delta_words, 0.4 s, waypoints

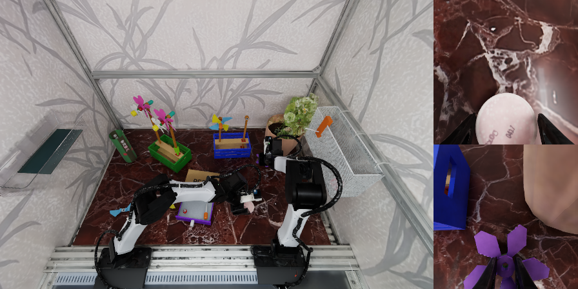R 259 821 595, 0 76 65, 100 0 1, 21. L 138 841 340, 63 77 0, 0 0 -100, 67. Camera 878, 0 76 65, 100 0 0

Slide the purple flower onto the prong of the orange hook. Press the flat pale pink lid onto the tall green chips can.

R down 1 near 1 tipaway 0 close 21 L right 3 up 1 away 1 tipright 1 close 40
